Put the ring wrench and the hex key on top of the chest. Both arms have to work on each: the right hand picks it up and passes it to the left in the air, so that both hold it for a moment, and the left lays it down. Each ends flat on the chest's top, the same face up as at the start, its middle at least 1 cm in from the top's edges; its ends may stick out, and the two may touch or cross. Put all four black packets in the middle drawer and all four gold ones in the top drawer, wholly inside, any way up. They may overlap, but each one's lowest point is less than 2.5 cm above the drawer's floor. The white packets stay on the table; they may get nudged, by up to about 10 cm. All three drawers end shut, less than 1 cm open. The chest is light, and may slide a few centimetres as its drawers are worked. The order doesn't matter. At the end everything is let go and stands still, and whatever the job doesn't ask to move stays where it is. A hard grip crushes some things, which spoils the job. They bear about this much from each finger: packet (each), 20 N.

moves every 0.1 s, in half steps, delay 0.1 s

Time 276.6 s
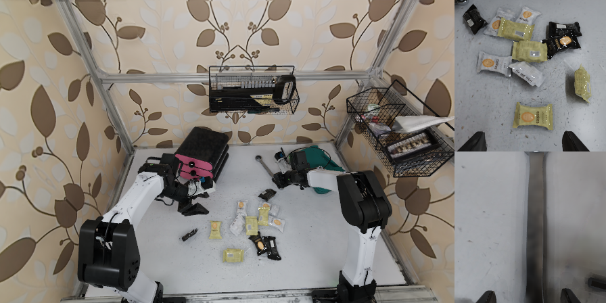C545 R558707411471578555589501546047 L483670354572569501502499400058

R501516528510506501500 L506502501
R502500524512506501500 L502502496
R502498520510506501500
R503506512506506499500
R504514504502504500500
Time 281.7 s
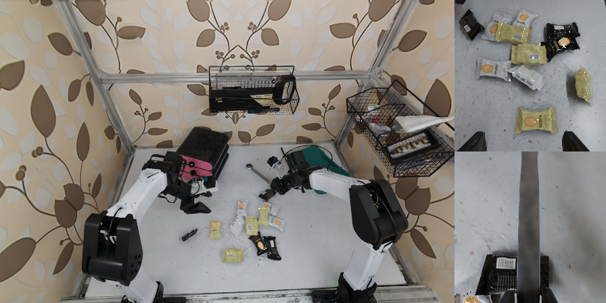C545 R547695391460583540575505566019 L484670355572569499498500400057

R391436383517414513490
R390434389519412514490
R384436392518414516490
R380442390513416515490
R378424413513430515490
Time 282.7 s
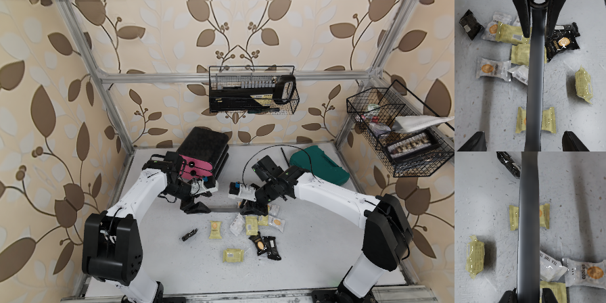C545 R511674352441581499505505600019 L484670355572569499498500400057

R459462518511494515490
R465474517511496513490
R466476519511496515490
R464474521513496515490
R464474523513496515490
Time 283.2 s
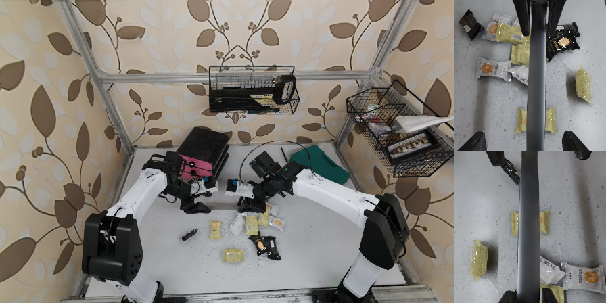C545 R510672352441581498504505600019 L484670355572569499498500400057

R464474523513496515490
R466474523513496515490
R472476521511498515490
R479480516509498513490
R485486509507498509490
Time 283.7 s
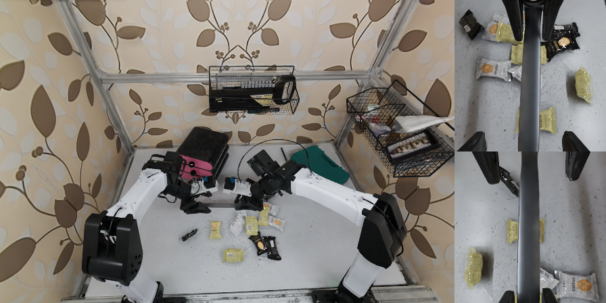C545 R507670354438579501503502600019 L484670355572569499498500400057

R490492505505498506490
R496494502
R498498500
hold
hold
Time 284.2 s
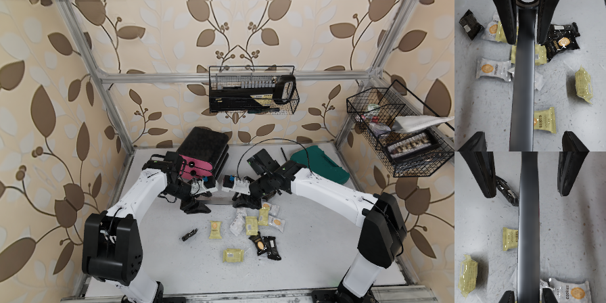C545 R505668355436576502503500600019 L484670355572569499498500400057

hold
L498500500500500500460
L500500500500500500460
L500500500500500500462
L500500500498500500481
L500500500498500500482
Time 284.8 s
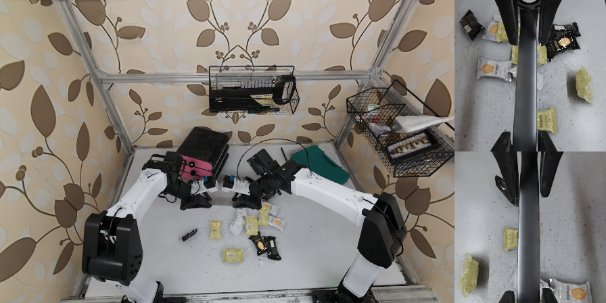C545 R505668355435576502502500600019 L484670355572569499498500400019

L500500500498500500482
hold
hold
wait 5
R505502493498498498530
R509506487496496496530
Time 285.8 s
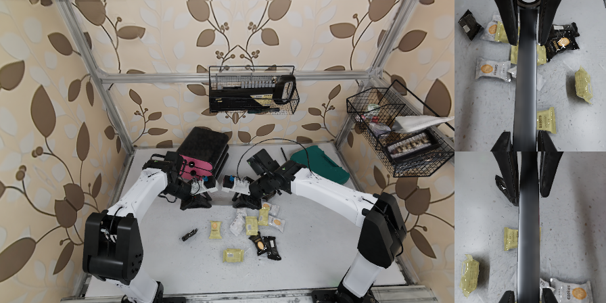C545 R505668355436577501502500600021 L484670355572569498498500400019

R521492486494498497524 L497500494
R535482485491498493500 L499496492502504500490
R549466504495510494500 L486496501502498500490
R558450521500520498500 L473496512504492500490
R595468550500542498500 L457488540506474501490
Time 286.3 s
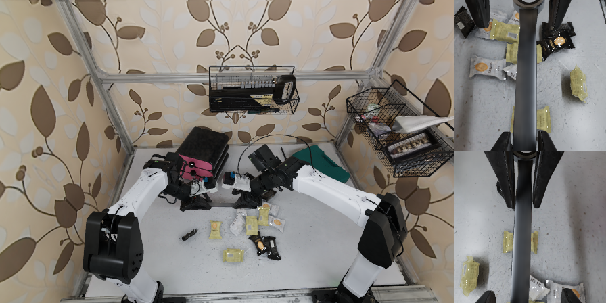C545 R506663356434575503501497600047 L484671354572569496498496400019

R625490571498558496500 L446482565508460503490
R646524585493574495500 L438464594508436503490
R653554591487582493500 L434444614512418503490
R647568593487584493495 L434428640516406503490
R645564597490586495495 L436416660520400502490
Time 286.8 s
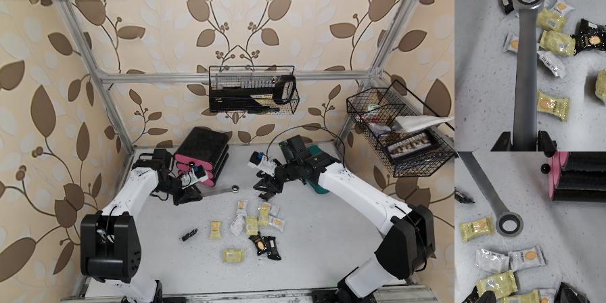C545 R528659373437572529537495593047 L474670365567572515530493405019

R645558599492586497487 L443422670520394500490
R645554599494588499490 L447432671520390500490
R644558600494588501487 L453454665514386499490
R643570598492588501492 L458462662514384499490
R639584598488586501493 L462466654514382501490
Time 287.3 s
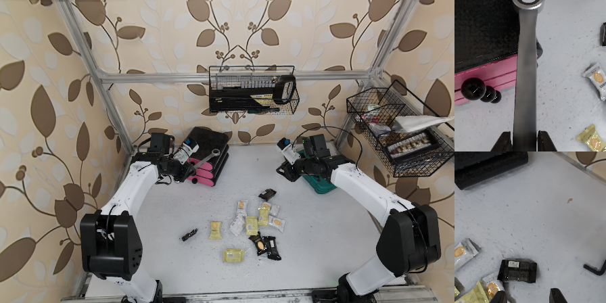C545 R553664394458571556578496563028 L465664390542575550579496439019

R639590596486586501500 L459462648516380505490
R623586591488576501500 L463456648521384506490
R609572591494566501500 L465460644523390506490
R577566573498548498500 L472458635528408501490
R555570551496536498500 L475456625534422499490
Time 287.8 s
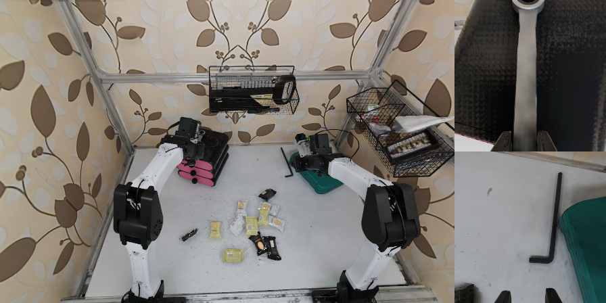C545 R574678413483574565597500525024 L466664417504577563600499495019

R532568523492522497500 L473476585530442501490
R523562508490514497500 L475494552524458504490
R520542500492512497500 L474500526518472504490
R520530498494510497500 L480496522518482504490
R522524496494510497500 L482502518516488505490
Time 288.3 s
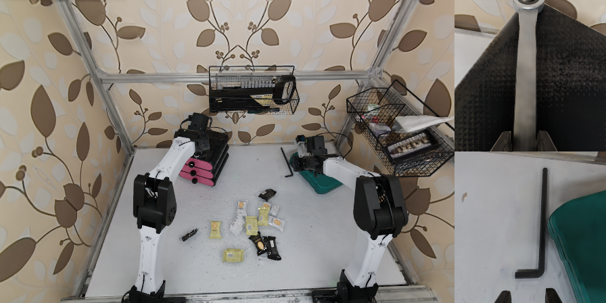C545 R576686418487574566598501519024 L465667427488574566598499520019

R522526494494510497500 L485506513511492507490
R521528492492510497500 L485502507509492505490
R521530490492510497500 L486498503507492505490
R519528490492510497500 L484498503507492505490
R515524491492508497500 L486496503507494505490
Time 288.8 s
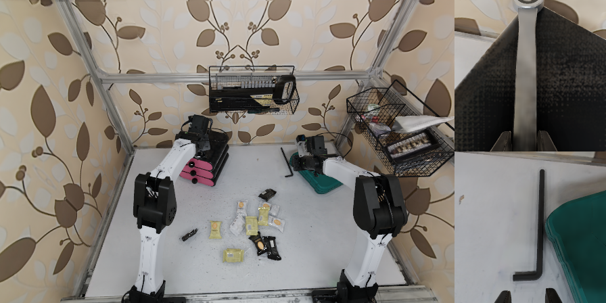C545 R577686419489574566599500517024 L465669429487572568598498521019

R509518489494504499500 L486496503507494505490
R505516490 L486496503507494505490
R503512490 L486496503505494506490
R501510490 L486496501502494504490
R499506492 L490498501
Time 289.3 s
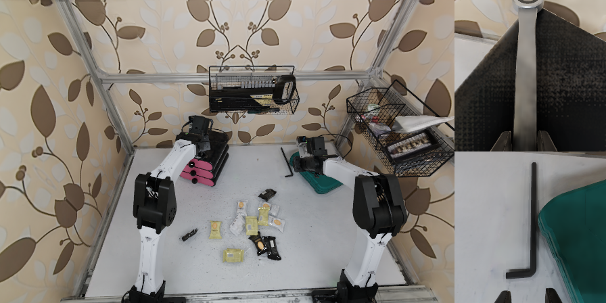C545 R579688419491576565599500514024 L465669429485571569598499522019

R498504496 L492498501
L494498501
hold
hold
hold
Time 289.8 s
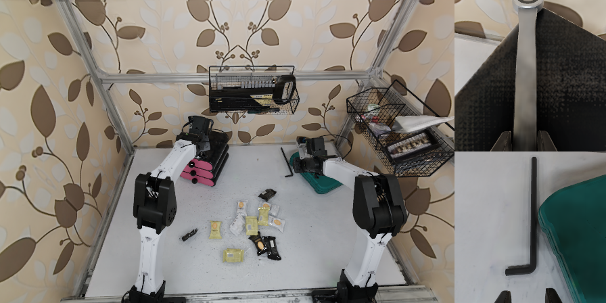C545 R579689418491576564599500514024 L464669429484570569597500523019

hold
R496508522506500499500 L500498500500500500522
R496520543510500501500 L500498500502500500522
R494558565510500501500 L500498500502500500519
R491580583510500501500
R493578577510500501500 L504498500
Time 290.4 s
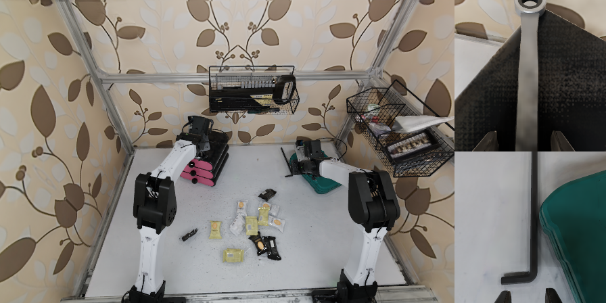C545 R579698421491578562599500514024 L464669429482570570597500524040

R496564563510500501500 L504498498
R498528546512500501500 L504498498
R498502542514500501500 L504498498
R499490534514500501500
R501492528512500501500
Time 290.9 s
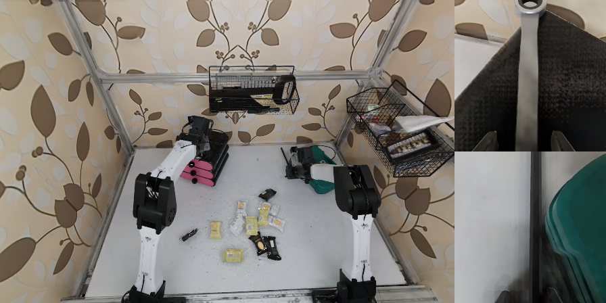C545 R578713427491578562599500514024 L464669429482569570597500524040

R500498522508500501500
R501504516
R501504512
R501504510
R503504508
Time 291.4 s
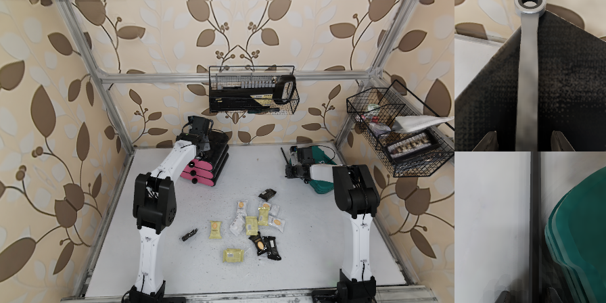C545 R578713429491577564599500514024 L464669429483569570597500524040

R503504508
R503504508
R501504506
R500504504
hold
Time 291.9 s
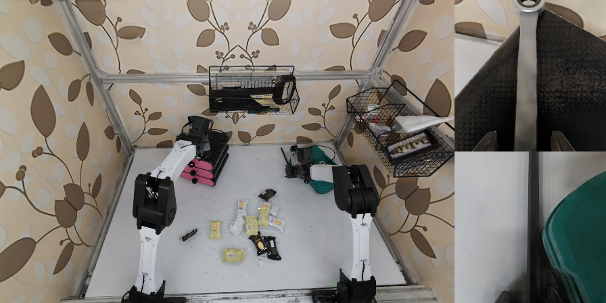C545 R578713430491575565599500513024 L464669429483570570597500524040

R500504500
R500504498
R500504498496500498476
R500504498496500498476
R500504496496500498491
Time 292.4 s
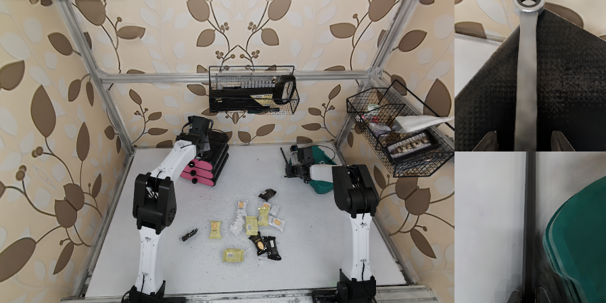C545 R578713430491575565599500514009 L464669429483570570597500524040

R501504494496500498492
R501504494496500498492
R499500494
R499496494
R499496494
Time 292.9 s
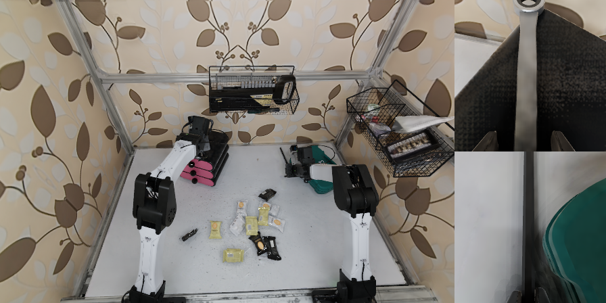C545 R578713431491575565599500514009 L464669429483570570597500524040

R499496494
R499498494
R499498494
R499498494
R499498494
R499498494
R499498494
R499498494
R500498496
R500496496
R502496498
R502496498
R501484488496500500492 L503486492496504500500
R500472480490498499492 L507472483492508501500
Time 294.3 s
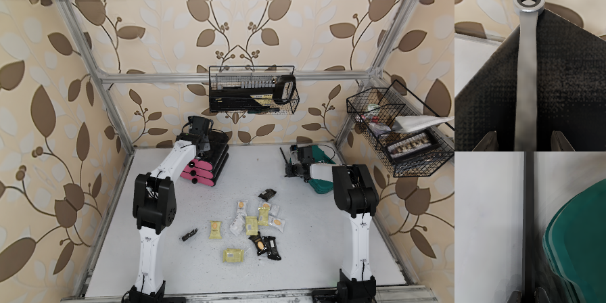C545 R578713430491576564599500514009 L464669429483570569597500524040

R495442484494494501492 L522452476492522501500
R488418495500488502492 L534434477496536498500
R465402487508476503492 L541430438494562499500
R444388479516464505492 L545430402492584499500
R418388457523452508492 L549446371492602503500
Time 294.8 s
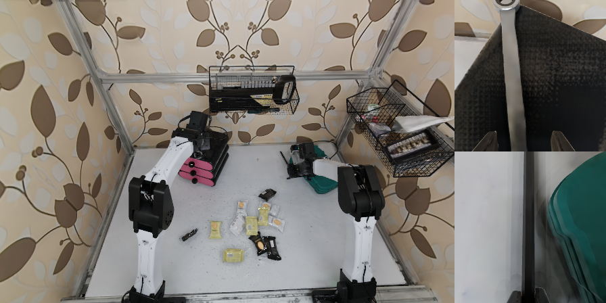C545 R578707422490583554598500518009 L468660422496574567600500506040

R396398439525440510492 L546462365494610503500
R378418421523432510492 L550496367496616504507
R376432417521428510492 L554526367498620504507
R378436413521428512492 L556552362500620502509
R380436414521428514492 L555560356502620498506
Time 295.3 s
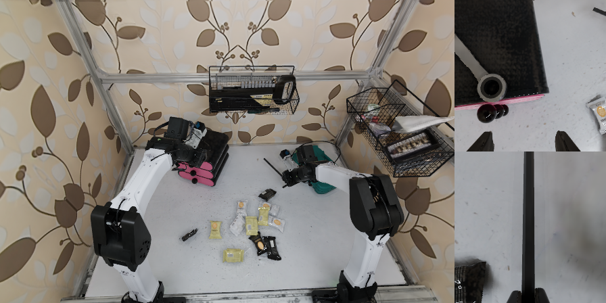C545 R562697403471584546586502551009 L474654394535577554584500446048

R378434413521428514492 L553556357507618491506
R377434411520426516492 L550552359509614487500
R377436407518426516492 L544544369509604483500
R379440402516428517492 L541540380508596481500
R381444400514428517492 L535532400504580480500
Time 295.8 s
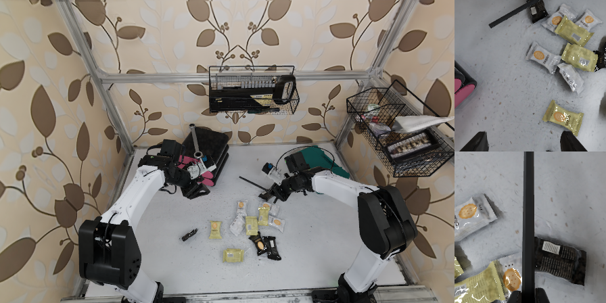C545 R542691380452583529556504583009 L480665368562576521534499406055

R380446396512430517492 L531528417502566480500
R385442400510434517492 L523520442501546484500
R385434406510438519492 L517522460497532488500
R390414434512450521492 L512518475495520490500
R392398458514460523492 L511516483493512493500
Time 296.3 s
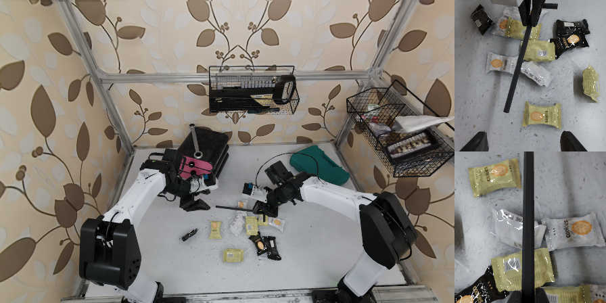C545 R524688357446584503518508598009 L483668357569572504502503400055

R405390489514476525492 L511516487489508493500
R416394504514484525492 L511514489489506493500
R435418514512492521492 L509514491489504493500
R443438517510494519492 L509514491489504493500
R455462516506496518492 L507512491489502493500
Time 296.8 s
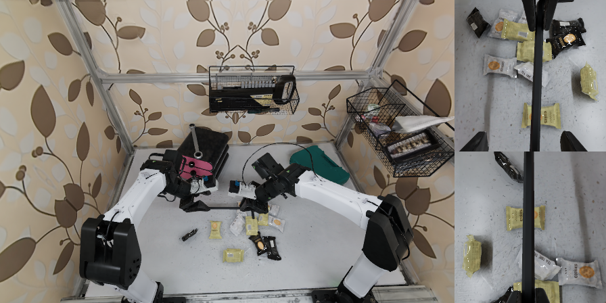C545 R512672353441581501504502600009 L483668356570571502499504400055

R461472518505498516492 L505508493491502495500
R465476517506498518492 L504502496
R463472517508498517492
R464470519508498519492
R464470519508498519492
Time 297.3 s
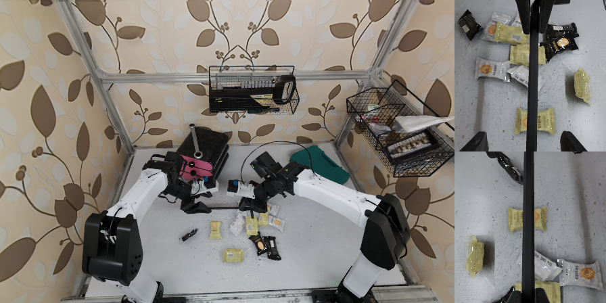C545 R511672353442582500504503600009 L484670355572569498498499400055

R463470517508498519492
R467474517508498517492
R475480512507498513492
R485488509505500508492
R492494505
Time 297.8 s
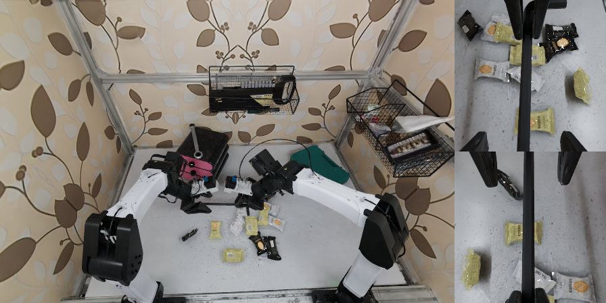C545 R507669354437577501503501600009 L484670355572569498498499400055

R498498502
hold
hold
hold
L498500502500500502460
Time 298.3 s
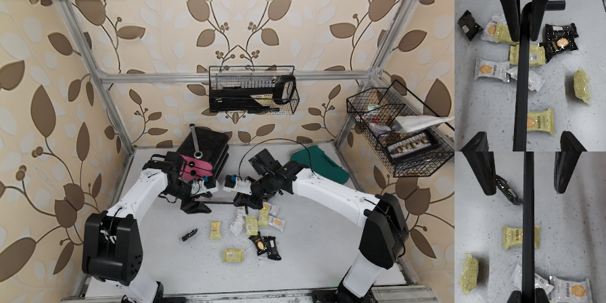C545 R506668355435576502503500600009 L484670355572569498498499400055

L498500502502500502460
L498500502500500502464
L498500502500500502485
R503502506 L500500500500500500491
R502502504 L500500500500500500491
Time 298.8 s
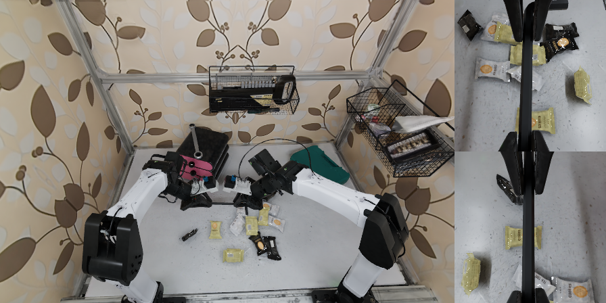C545 R506668354435576501503501600009 L484670355572569498498500400009

R502500504 L500500500500500500492
R503502506
R503502506
R502502504
R502502504
R502500504
R502500504
R506504495500498498540
R509508489495496494540
R521492488495498494528 L499500494500502500492
R531476485493498495500 L499498490500504500492
R550456498498510498500 L482500506500496502492
R569438512504522502500 L464500523502488504492
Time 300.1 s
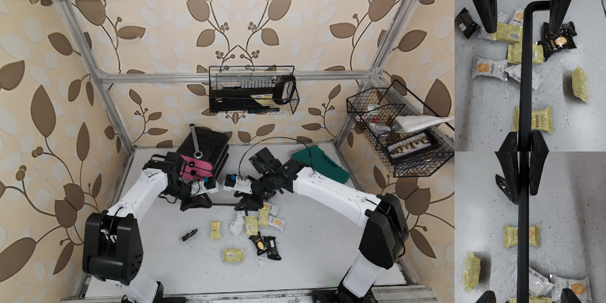C545 R507666355436577502504500600047 L484670354572570497498498400009

R613448504504542502500 L449492559505464506492
R644472491500556500500 L442484588505444508492
R668514473492568497500 L450468613505422510492
R668536473488574497500 L457452628507406509492
R665546477488576497505 L464436638507394507492
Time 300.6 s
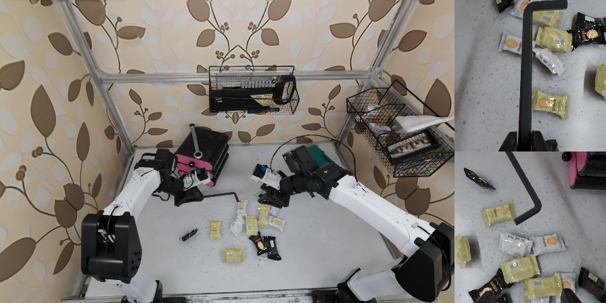C545 R531658356439575526535496594047 L475671364566574513525495403009

R663546479490576499505 L467424642510384505492
R661544479492576499506 L475410647514378501492
R659546478492574501500 L481404646518376498492
R655546478492574501500 L483414648522372494492
R654550476492572501500 L483434646522368494492
